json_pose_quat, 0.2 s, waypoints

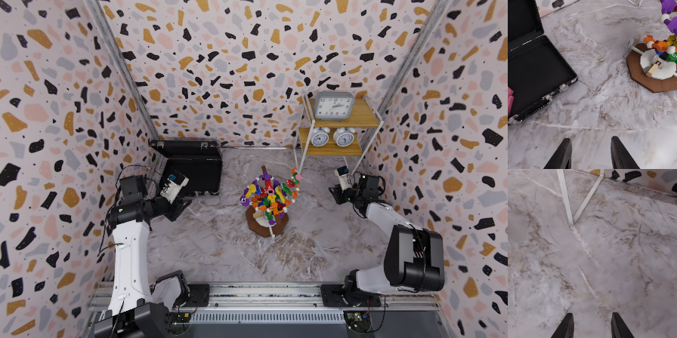R 392 -309 119, 73 27 -62, 36 -93 3, 29. L 257 288 237, 62 -45 -64, -60 -80 -1, 34. Camera -129 62 879, 64 -2 -77, 0 -100 2
{"right": {"position": [0.392, -0.309, 0.119], "rotation": [0.065, -0.884, -0.175, -0.428], "gripper": 0.029}, "left": {"position": [0.257, 0.288, 0.237], "rotation": [0.130, 0.860, -0.286, 0.402], "gripper": 0.034}}

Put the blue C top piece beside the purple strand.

{"right": {"position": [0.422, -0.389, 0.119], "rotation": [0.013, -0.911, -0.101, -0.400], "gripper": 0.030}, "left": {"position": [0.257, 0.288, 0.238], "rotation": [0.128, 0.859, -0.287, 0.403], "gripper": 0.035}}
